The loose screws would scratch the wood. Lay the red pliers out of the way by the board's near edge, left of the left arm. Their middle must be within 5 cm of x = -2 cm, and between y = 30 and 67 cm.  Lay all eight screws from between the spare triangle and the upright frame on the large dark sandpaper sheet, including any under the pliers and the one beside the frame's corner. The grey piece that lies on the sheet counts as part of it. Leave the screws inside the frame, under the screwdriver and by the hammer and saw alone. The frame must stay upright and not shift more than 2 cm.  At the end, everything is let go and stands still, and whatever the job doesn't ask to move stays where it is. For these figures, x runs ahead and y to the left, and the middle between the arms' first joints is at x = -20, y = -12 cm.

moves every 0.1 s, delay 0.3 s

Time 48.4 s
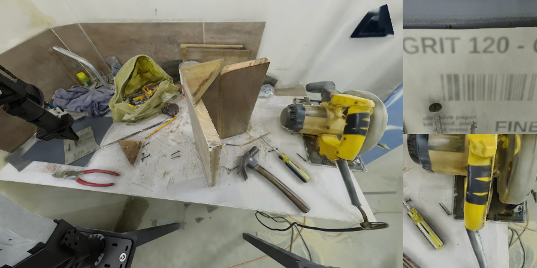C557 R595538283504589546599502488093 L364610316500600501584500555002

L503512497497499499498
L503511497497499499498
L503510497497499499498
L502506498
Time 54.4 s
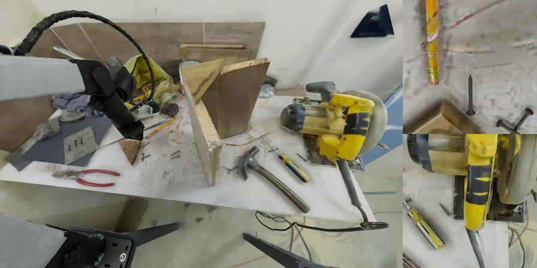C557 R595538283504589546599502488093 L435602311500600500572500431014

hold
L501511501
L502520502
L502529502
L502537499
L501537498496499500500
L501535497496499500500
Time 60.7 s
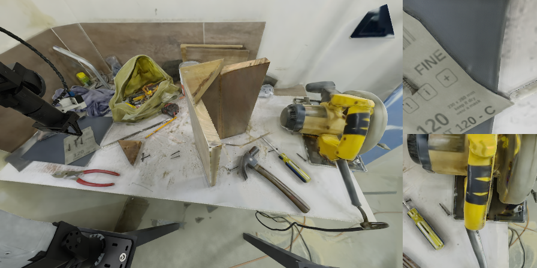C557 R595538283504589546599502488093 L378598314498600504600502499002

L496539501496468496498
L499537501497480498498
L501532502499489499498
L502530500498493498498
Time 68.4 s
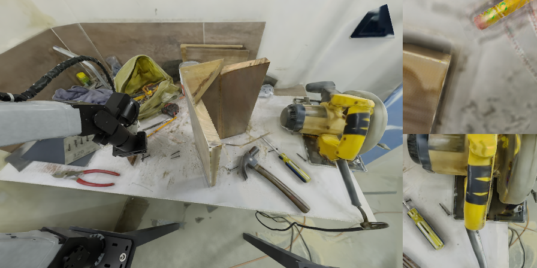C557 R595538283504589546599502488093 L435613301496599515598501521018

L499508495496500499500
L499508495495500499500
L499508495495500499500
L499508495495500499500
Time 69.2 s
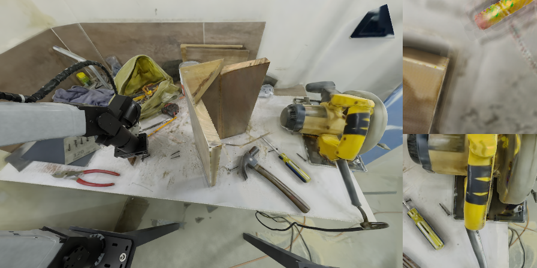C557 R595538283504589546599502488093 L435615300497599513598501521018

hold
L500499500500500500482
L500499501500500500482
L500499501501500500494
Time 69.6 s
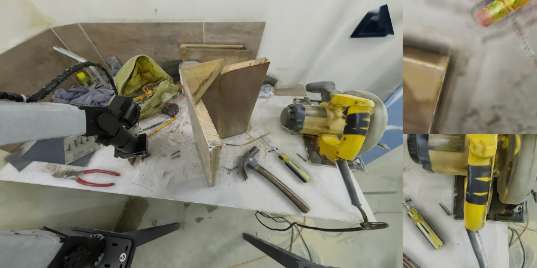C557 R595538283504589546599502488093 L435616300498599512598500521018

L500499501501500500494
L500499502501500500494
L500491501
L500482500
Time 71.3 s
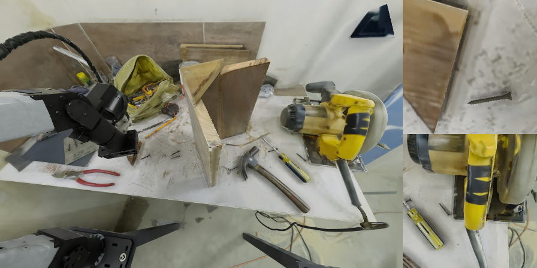C557 R595538283504589546599502488093 L434603295498599511598500521006

L499501498
L499502498
L499502499
hold
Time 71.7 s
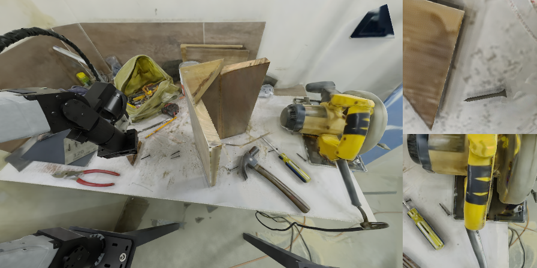C557 R595538283504589546599502488093 L435602295498599512598499521006

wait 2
L489500502500498500494
L478500503500496500494
L456499506500493500494
L439499509500492500494
L428498512500492500494
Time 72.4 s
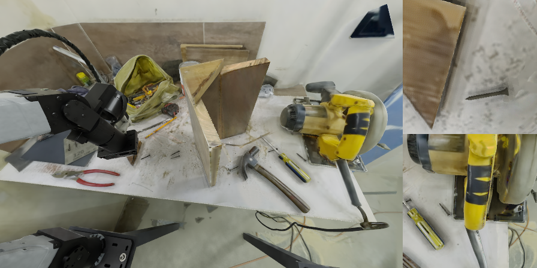C557 R595538283504589546599502488093 L434602295498599512598500522006

L426497514501494499494
L426497518501495499494
L425497519501496498494
L425498519501496498494
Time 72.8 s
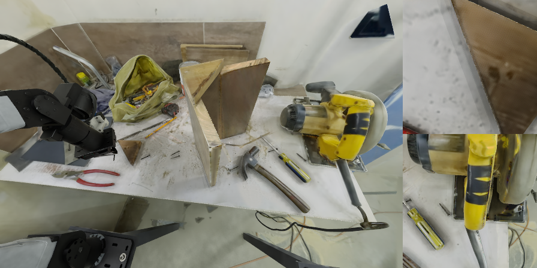C557 R595538283504589546599502488093 L414602296495599510593501537006

L424498518501496498494
L425501518501496498494
L425503517501496498494
L443516513501497498494
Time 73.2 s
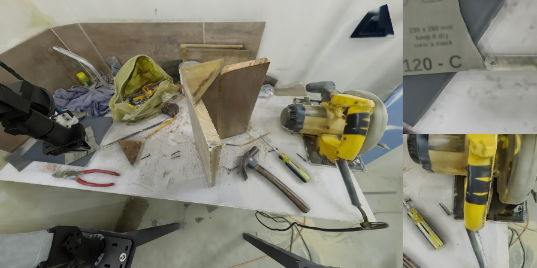C557 R595538283504589546599502488093 L387601300493599510588502548006

L461528509501497498494
L483532505
L492529508
L495522508503502499494
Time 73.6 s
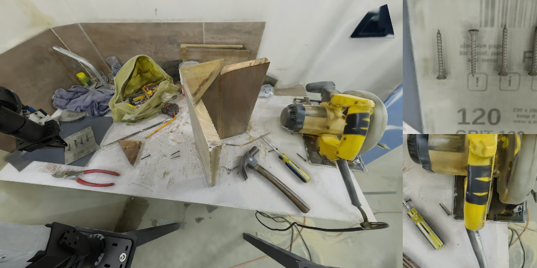C557 R595538283504589546599502488093 L365603303492599508583502556006

L496518507502502499494
L497514506
L497512505
L498510503
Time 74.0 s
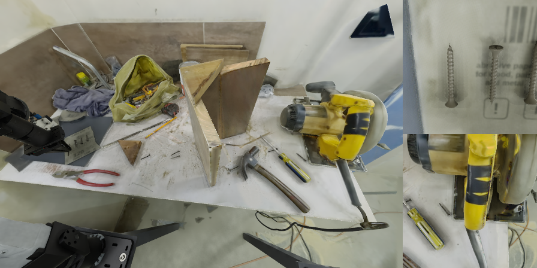C557 R595538283504589546599502488093 L362610303492599508582502557006

L498509503
L499509502
L499509502
L500508502
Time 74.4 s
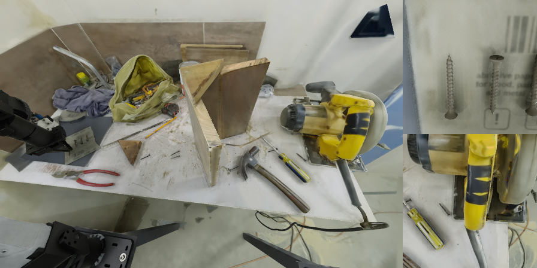C557 R595538283504589546599502488093 L362611304492599508582502557006

L499505502
hold
hold
hold
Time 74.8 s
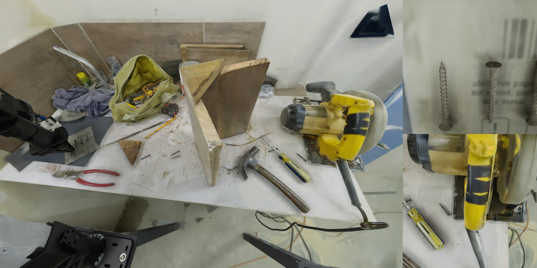C557 R595538283504589546599502488093 L362613305493599508583501555006

hold
hold
hold
hold
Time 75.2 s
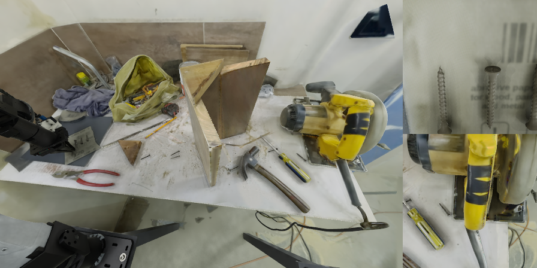C557 R595538283504589546599502488093 L362613305494599509583500555006

L500499500500500500514
L500499500500500500512
L500499500500500500510
hold
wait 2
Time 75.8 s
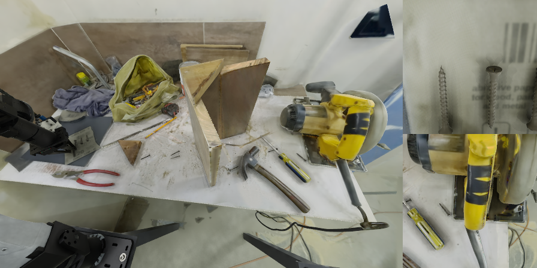C557 R595538283504589546599502488093 L362613305494599509583500555018

L500491500
L500483500
L511467499500505500500
L521453499501511500500
L546457496500522500500
L566465495501531500500
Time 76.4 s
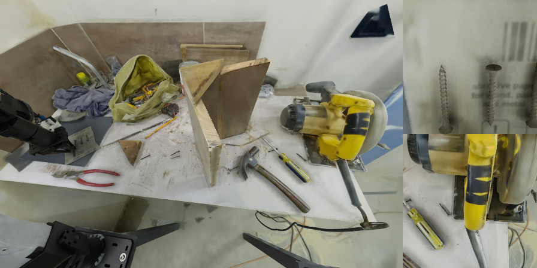C557 R595538283504589546599502488093 L362612305494599508583500555018

L583481492499540500500
L588494486496544498500
L583498487496548499500
L580497488497550500500
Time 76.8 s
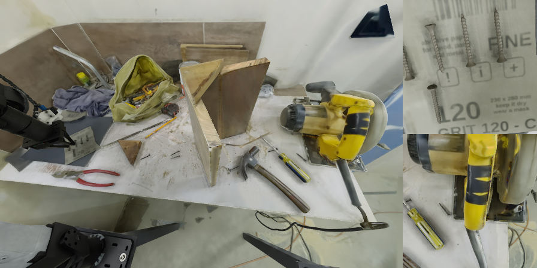C557 R595538283504589546599502488093 L374602304495599510593501537018

L580495488498551500500
L580495487498552501500
L576495487498551501500
L573497486498549501500
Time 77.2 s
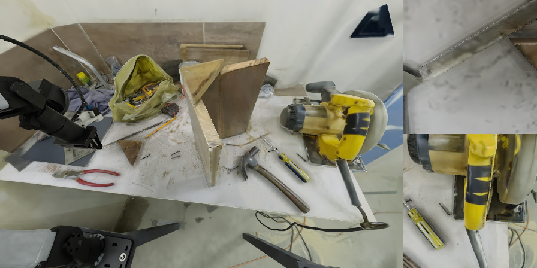C557 R595538283504589546599502488093 L402603302501600505599500488018

L557497487498545502500
L544497487498543502500
L527497490498537503500
L517497493499534503500
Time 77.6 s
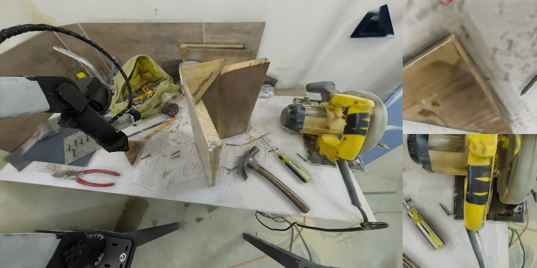C557 R595538283504589546599502488093 L427603300503600502578499438018

L509497496499523503500
L505497498500514502500
L502496499500508501500
L501496499500505501500
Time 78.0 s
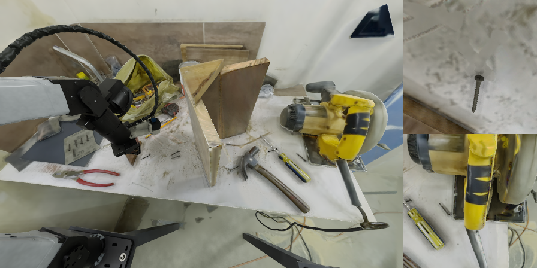C557 R595538283504589546599502488093 L437603298502600500551499414018

L501496499500503501500
L501496499
L502497499
L502497500
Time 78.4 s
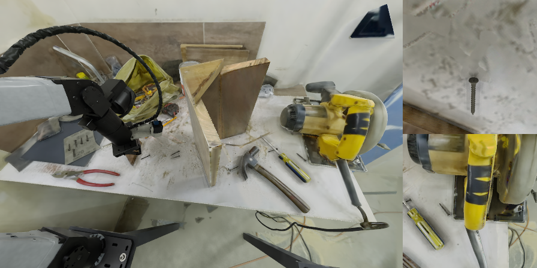C557 R595538283504589546599502488093 L438603297501600500544499410018

L501498500
hold
hold
hold
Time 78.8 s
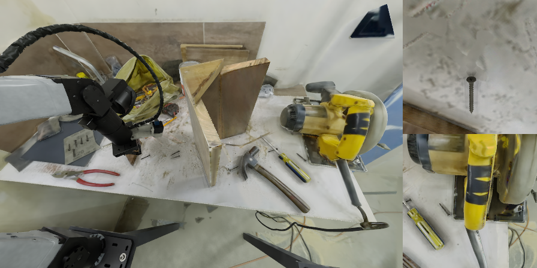C557 R595538283504589546599502488093 L438602297500600499543499410018

L500509500
L500519500
L500528500
L500534499
L500531500
L501525502
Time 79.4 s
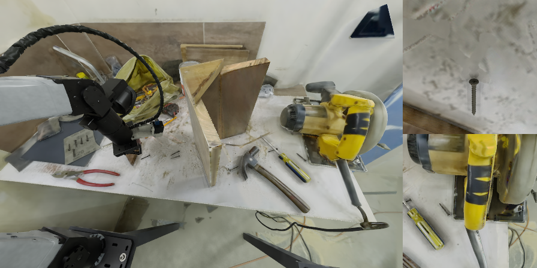C557 R595538283504589546599502488093 L438604298500600500543500410018

L501520503
L500517502
L500515499
L499514498
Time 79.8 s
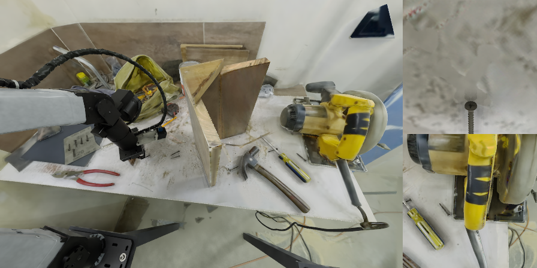C557 R595538283504589546599502488093 L438611297500600499543499410018

L499512497
L499510497
L499509496
L499509496
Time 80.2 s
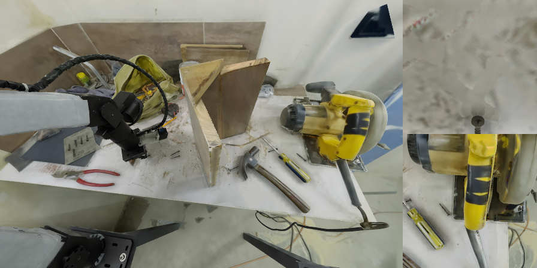C557 R595538283504589546599502488093 L438613298500600501543500410018

L499507496
L499504498
hold
hold
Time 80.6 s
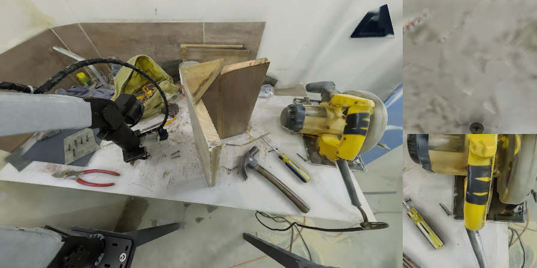C557 R595538283504589546599502488093 L438615298500600500543500410018

L500500499500500500482
L500500499500500500482
L500500499500500500495
hold
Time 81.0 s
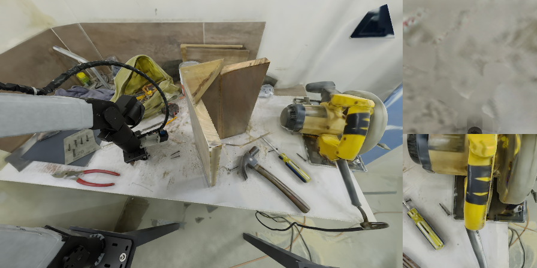C557 R595538283504589546599502488093 L438616298500600500543500410011

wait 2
L499492499
L499485499
L498471499
L497458501
L497455506
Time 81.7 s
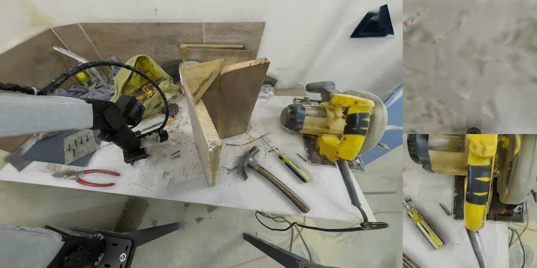C557 R595538283504589546599502488093 L438616297500600500543500410002

L496461505
L495475499
L495485497
L496488500
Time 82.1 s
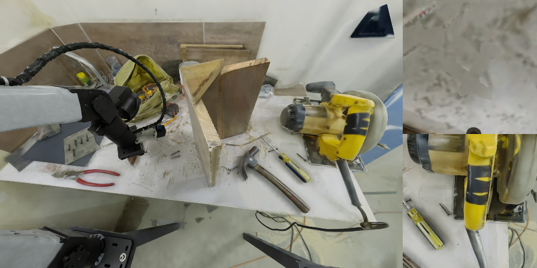C557 R595538283504589546599502488093 L438607298500600500542500409002

L498488503
L498488505
L498488505
L498489505
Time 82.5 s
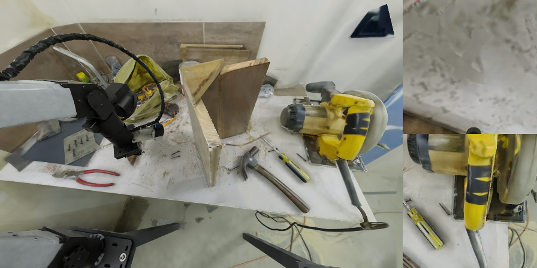C557 R595538283504589546599502488093 L437605296500600498542498409002

L499492504
L500497502
hold
hold
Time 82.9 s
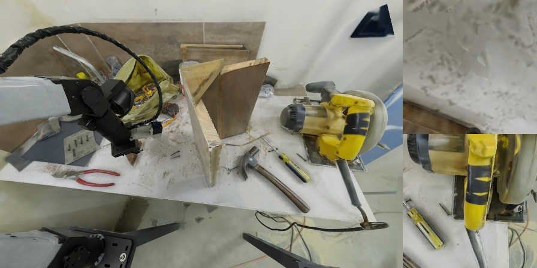C557 R595538283504589546599502488093 L437603297500600500542500409002

hold
L491501501499490500498
L481501502499480500498
L462500505500468500498
L449500507500460500498
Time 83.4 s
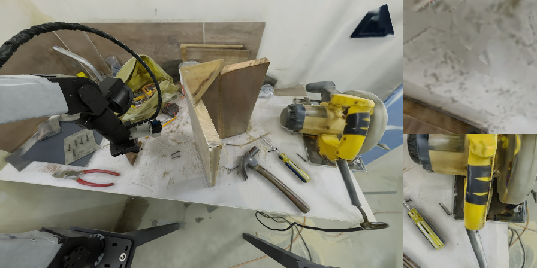C557 R595538283504589546599502488093 L437602298500600500542500409002

L437500508500453500498
L433499508500450500498
L432500509500447500498
L432503509498445499498
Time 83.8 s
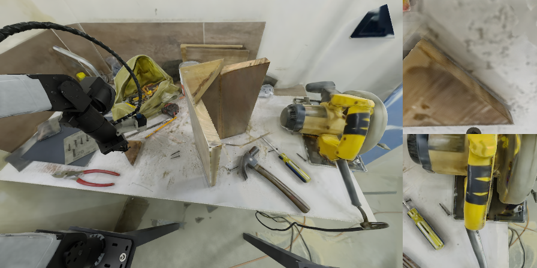C557 R595538283504589546599502488093 L423602299500600500569500427002

L432506508497445499498
L432506508497445499498
L433507507498447499498
L433509507498449498498
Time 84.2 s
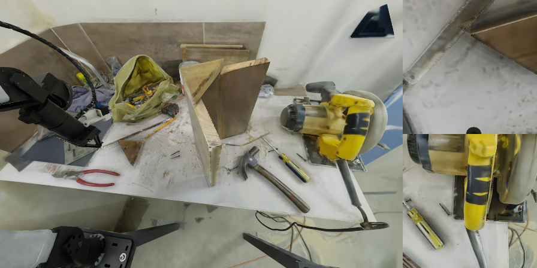C557 R595538283504589546599502488093 L399600302499600502597501475002

L449521504498455498498
L464533503497460498498
L486538501497473498498
L494536504499483499498
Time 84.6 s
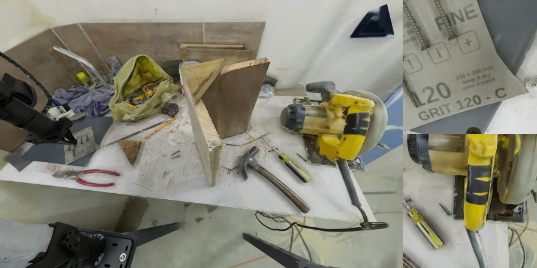C557 R595538283504589546599502488093 L375600305498600502596501528002

L497528505501490500498
L500525503500494500498
L502522501499497499498
L503519500498498499498
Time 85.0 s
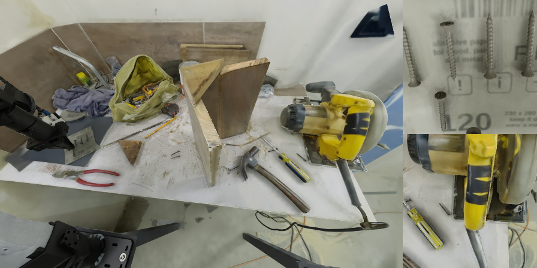C557 R595538283504589546599502488093 L368607304500600500585500552002

L504516499
L504515498498498498498
L504515498498498498498
L505515498498499498498
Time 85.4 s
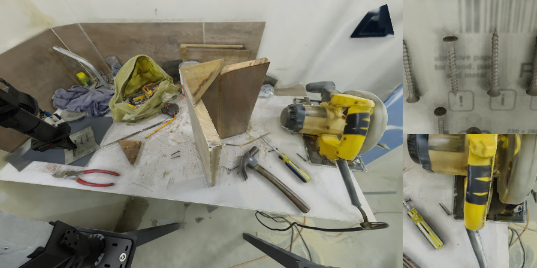C557 R595538283504589546599502488093 L368609305499600501584500554002

L504513498
L503508499
L501503500
hold
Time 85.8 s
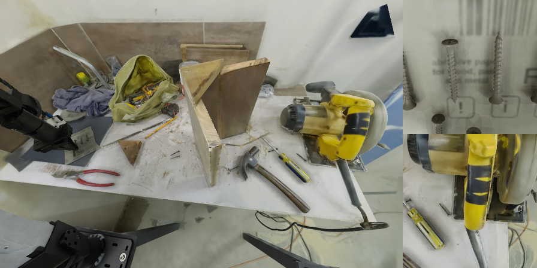C557 R595538283504589546599502488093 L368612305500600500583500555002

hold
hold
hold
hold
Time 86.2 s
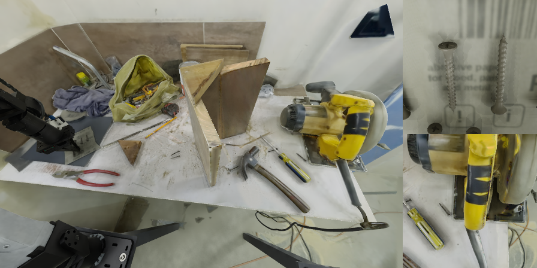C557 R595538283504589546599502488093 L368613305500600500583500556002

L500499500500500500514
L500499500500500500510
L500499500500500500507
hold
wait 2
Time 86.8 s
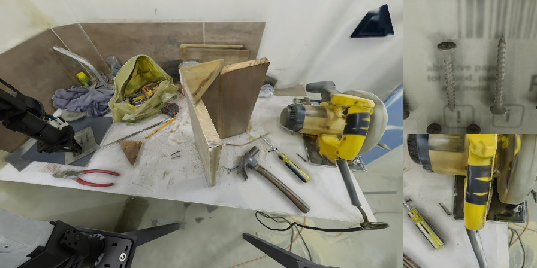C557 R595538283504589546599502488093 L368613305500600500583500556013

hold
L500491500
L500483500
L510466499501505501500
L518450501504510503500
L542453500507520504500
L562464499510528505500
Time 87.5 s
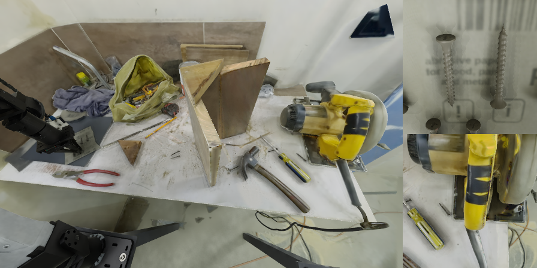C557 R595538283504589546599502488093 L369613304501600498583500556012

L578484493510535504500
L579495495511539503500
L574497501515542502500
L572494507519544502500
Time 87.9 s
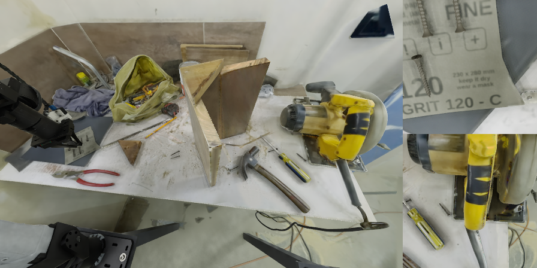C557 R595538283504589546599502488093 L383602303499600504592500539012

L573493508520546500500
L575493509521547498500
L577493508520548495500
L579494507519548493500
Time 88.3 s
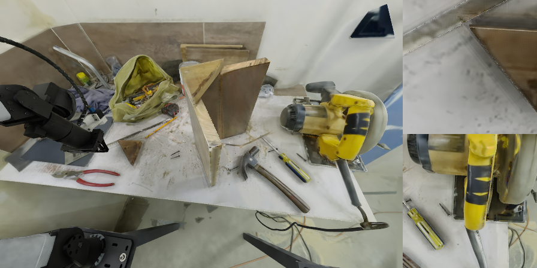C557 R595538283504589546599502488093 L410603298502599512600498496012

L578493507518547491500
L578492507517545489500
L565491507516542488500
L553492506514540487500
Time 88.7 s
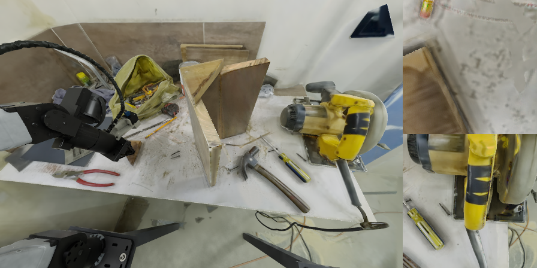C557 R595538283504589546599502488093 L434603297516597521586497449012

L537495505511535488500
L529497504509533490500
L520494505508524492500
L515492507507516494500
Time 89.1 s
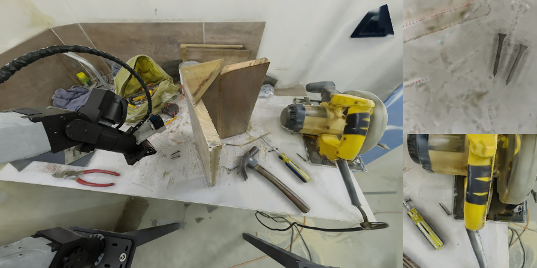C557 R595538283504589546599502488093 L453603298534592521558497419012

L511489510507509495500
L509489511506506496500
L507490510505504496500
L507491510505503496500
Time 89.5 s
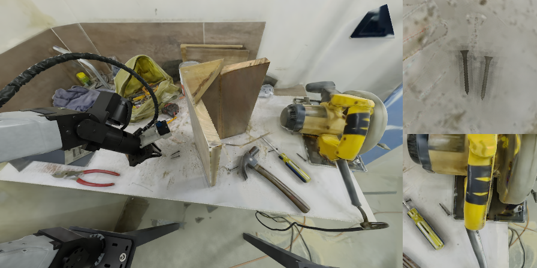C557 R595538283504589546599502488093 L457604296543589514540496408012

L506493508504502497500
L504495506503501498500
L502497504
L501499502
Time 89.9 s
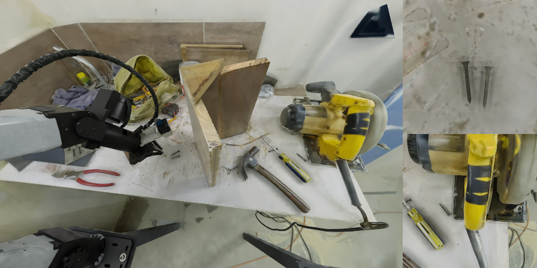C557 R595538283504589546599502488093 L459602298546588515537497407012

hold
hold
hold
hold
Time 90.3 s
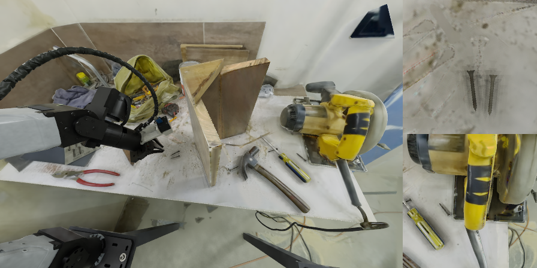C557 R595538283504589546599502488093 L460601299547587517536499407012

L506503502500498500500
L513506504500497500500
L518509507499495501500
L521511509499493501500
L518514511500491501500
L515516513502490501500
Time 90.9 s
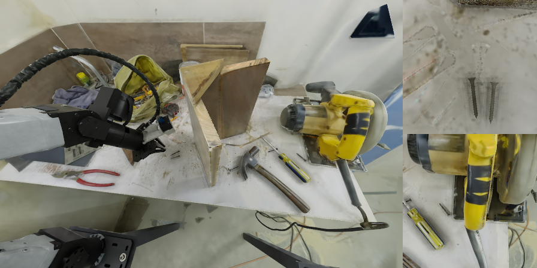C557 R595538283504589546599502488093 L462602299548586517536499407012

L509518512502491501500
L504520508502492502500
L499520503501494502500
L497519500500496502500
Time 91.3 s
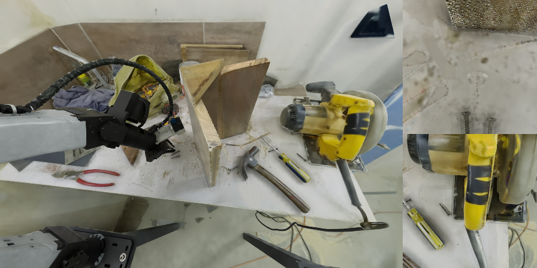C557 R595538283504589546599502488093 L469606302547586518540497408012

L497515499500497502500
L497514499500497502500
L497512498500498502500
L496512497500498502500
